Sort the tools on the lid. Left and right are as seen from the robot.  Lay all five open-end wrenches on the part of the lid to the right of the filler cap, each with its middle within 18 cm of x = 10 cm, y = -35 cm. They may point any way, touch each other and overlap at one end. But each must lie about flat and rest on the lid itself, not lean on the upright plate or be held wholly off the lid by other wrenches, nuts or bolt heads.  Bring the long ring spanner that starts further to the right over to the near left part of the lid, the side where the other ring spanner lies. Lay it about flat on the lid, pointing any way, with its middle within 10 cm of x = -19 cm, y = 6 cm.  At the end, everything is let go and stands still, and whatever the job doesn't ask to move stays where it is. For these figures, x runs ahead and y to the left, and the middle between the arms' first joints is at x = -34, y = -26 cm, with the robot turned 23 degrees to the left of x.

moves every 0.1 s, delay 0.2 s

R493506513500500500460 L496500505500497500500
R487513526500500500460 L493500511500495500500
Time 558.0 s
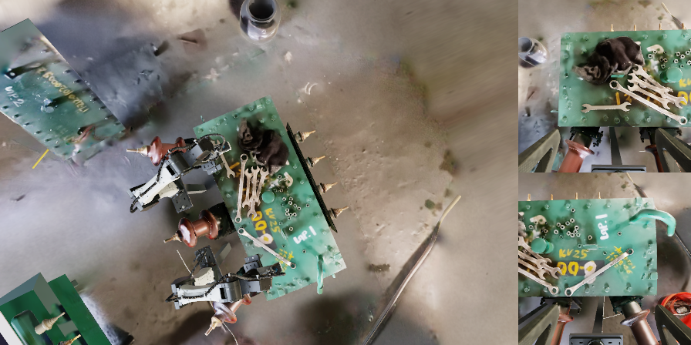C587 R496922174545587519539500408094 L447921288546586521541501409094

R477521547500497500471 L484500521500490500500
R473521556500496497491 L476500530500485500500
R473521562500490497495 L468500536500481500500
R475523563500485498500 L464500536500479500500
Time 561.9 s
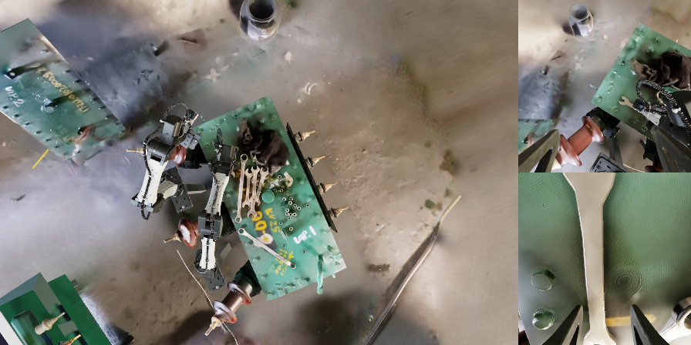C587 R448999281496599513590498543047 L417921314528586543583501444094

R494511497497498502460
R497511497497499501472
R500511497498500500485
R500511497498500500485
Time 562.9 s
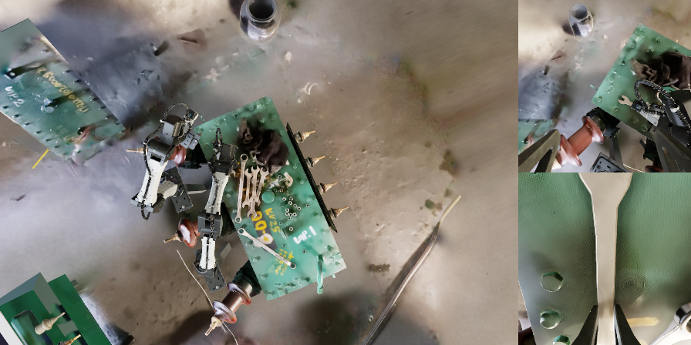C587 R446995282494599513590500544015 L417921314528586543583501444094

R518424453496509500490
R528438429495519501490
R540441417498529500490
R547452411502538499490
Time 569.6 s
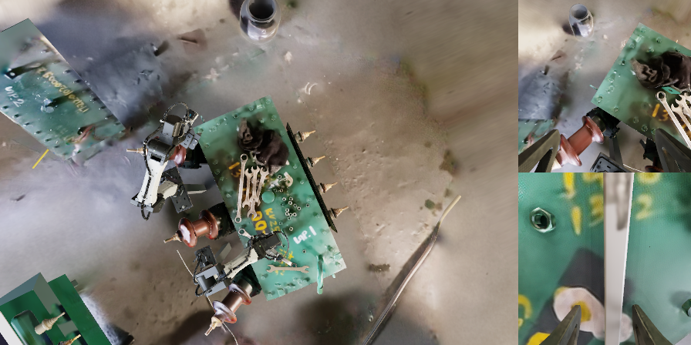C587 R492999185512599492446500416050 L417921314528586543583501444094

R502507492496503497467
R500504492496502498484
R500504492496502498485
R500504492496501498485
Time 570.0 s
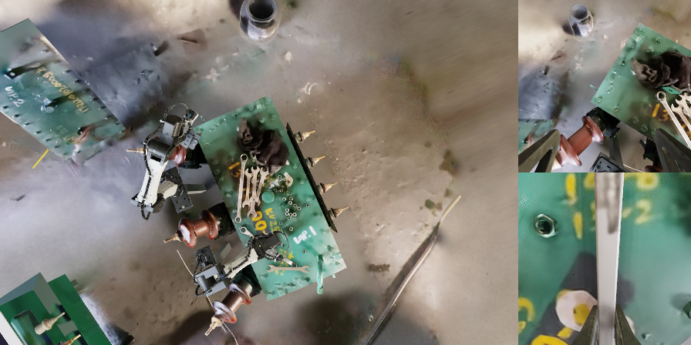C587 R493999185514599492445501417016 L417921314528586543583501444094

R500484492496501498490
R500464492496500498490
R499437495497490498490
R499411499497480497490
R496403514499471495490
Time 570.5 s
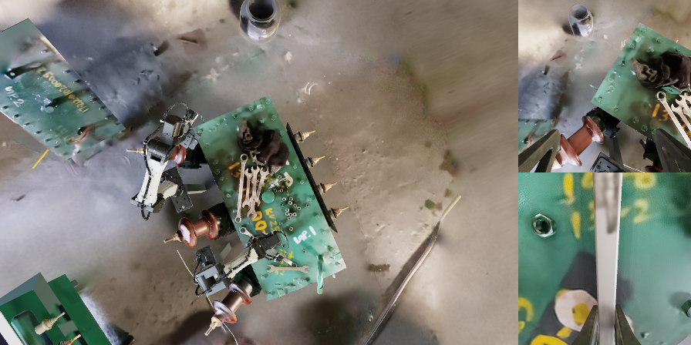C587 R492998184511599490445497416016 L417921314528586543583501444094

R487410525500466495490
R469441539497460499490
R458464548495457501490
R457479556497453501490
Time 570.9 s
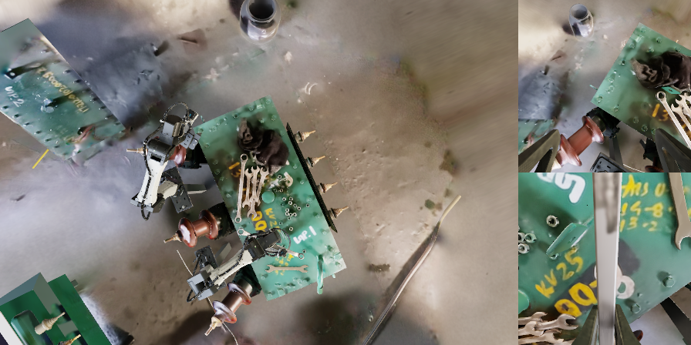C587 R493975195519598497474502404016 L417921314528586543583501444094

R463486562499452500490
R469492565500451499490
R472493568502450498490
R473491571504449497490
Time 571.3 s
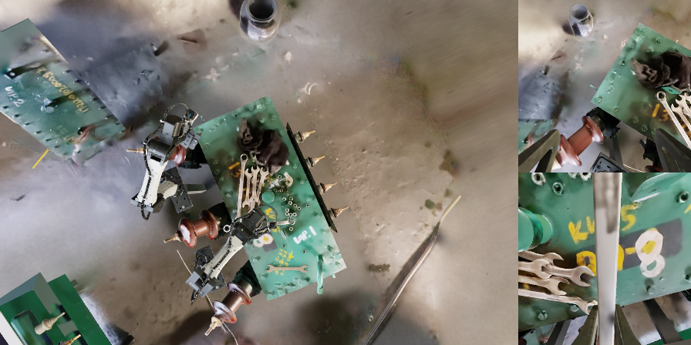C587 R479976215515599501524497403016 L417921314528586543583501444094

R476488576507449497490
R476488581508448497490
R475488583508448498490
R472489586508447499490
